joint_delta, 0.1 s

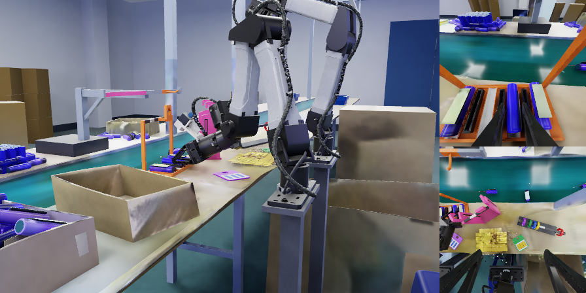R joints -13 77 97 -84 -6 -12, 272 -264 303, 45 1 -89, 1 -100 -1, 93. L joints -34 109 27 50 -35 -19, 370 88 28, 90 9 -42, 10 -100 0, 29. Camera -165 1025 258, 39 -90 -18, -92 -39 0

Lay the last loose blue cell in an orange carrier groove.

R505478450562491510500 L499484502467496495499
